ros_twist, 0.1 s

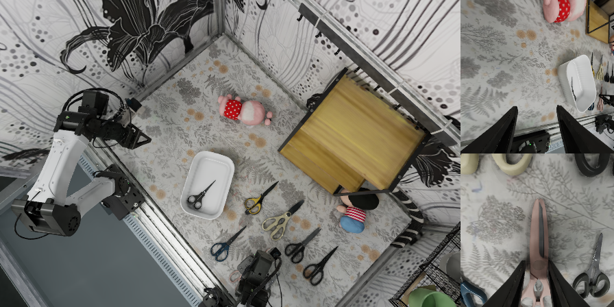R 182 -249 15, 17 -3 -99, -2 -100 3, 37. L 198 354 163, 45 -32 -83, 14 -90 42, 58. Camera 272 -18 997, 13 14 -98, 74 -68 0

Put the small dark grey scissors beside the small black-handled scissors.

right_twist: {linear: {x: 0.015, y: 0.013, z: 0.090}, angular: {x: 0.09, y: -0.08, z: -0.04}}
right_gripper: {position: 0.036}
left_twist: {linear: {x: 0.000, y: 0.000, z: 0.000}, angular: {x: 0.00, y: 0.00, z: 0.00}}
left_gripper: {position: 0.059}
